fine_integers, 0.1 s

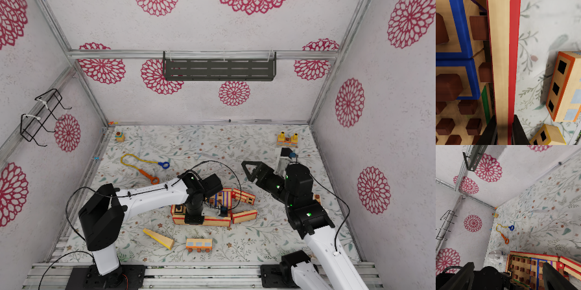R 270 -170 279, 77 57 -29, 14 -59 -79, 77. L 187 26 63, 0 1 -100, -100 5 0, 16. Camera -130 -65 890, 63 1 -77, 0 -100 -1
27013,-17001,27860,-19743,3323,-10273,7686,18741,2587,6278,-21582,22672,95,1560

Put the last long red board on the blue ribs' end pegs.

27014,-17005,27855,-19725,3328,-10286,7728,18768,2569,6280,-21583,22649,70,0
